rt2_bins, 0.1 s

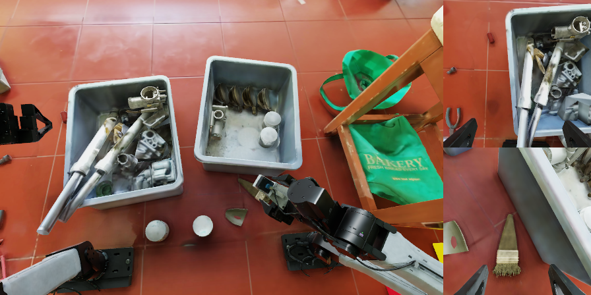R 152 -175 103, 52 38 -77, 78 -58 24, 69. L 272 357 310, 43 -1 -90, 3 -100 2, 95. Camera 40 -2 719, 38 -7 -92, -8 -100 5

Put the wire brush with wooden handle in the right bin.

0 128 128 124 127 129 128 67 128 128 128 128 128 128 0
